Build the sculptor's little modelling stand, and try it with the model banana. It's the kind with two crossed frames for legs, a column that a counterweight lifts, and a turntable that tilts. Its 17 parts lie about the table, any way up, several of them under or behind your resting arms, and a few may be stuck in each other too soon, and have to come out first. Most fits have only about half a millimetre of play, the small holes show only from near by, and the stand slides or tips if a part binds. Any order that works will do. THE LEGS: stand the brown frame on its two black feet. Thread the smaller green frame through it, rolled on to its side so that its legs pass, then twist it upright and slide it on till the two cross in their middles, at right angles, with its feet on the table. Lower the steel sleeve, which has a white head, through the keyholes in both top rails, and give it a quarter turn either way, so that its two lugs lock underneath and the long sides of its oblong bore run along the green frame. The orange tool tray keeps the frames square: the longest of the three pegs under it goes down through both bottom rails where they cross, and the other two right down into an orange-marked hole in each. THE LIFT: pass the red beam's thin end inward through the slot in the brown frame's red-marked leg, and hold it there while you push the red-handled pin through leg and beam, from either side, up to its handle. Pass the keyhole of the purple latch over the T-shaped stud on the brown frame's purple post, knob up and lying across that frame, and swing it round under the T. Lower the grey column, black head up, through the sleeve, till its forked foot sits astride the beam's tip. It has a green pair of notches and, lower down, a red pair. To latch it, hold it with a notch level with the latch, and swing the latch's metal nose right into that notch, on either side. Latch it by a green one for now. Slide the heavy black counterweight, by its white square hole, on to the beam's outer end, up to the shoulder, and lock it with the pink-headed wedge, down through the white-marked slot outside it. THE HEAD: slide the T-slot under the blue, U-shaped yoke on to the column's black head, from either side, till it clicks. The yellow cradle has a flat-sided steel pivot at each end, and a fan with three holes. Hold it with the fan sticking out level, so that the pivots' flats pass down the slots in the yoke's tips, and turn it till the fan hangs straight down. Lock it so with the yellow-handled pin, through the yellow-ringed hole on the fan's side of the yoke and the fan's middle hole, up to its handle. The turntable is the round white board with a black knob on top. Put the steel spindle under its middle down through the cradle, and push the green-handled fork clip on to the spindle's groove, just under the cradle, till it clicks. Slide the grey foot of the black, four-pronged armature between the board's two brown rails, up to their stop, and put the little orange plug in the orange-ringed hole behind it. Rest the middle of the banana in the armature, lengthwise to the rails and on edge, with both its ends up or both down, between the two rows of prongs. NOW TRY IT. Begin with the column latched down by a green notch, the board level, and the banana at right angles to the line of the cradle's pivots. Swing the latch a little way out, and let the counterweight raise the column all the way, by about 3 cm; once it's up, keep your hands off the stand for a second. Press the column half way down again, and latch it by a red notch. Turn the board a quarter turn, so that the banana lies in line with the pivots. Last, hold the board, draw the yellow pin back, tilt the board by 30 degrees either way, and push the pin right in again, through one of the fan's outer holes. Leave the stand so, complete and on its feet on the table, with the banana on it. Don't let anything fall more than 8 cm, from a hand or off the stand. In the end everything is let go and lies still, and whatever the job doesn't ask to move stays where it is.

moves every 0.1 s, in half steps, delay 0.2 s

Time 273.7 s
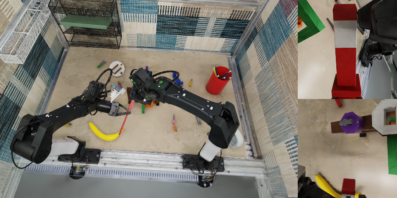C560 R487688361458583536586549486028 L482702344593537493529418451014

R492478503505498508500 L497510508500494506490
R494482502504500506500 L498504506
R496490502 L498500504
R498496502
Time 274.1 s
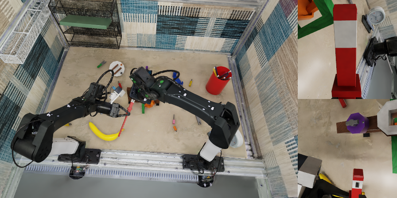C560 R486686361456582536585552486028 L481706344591542495535418456014

L502494502
L502494502
L502494502
L500496502
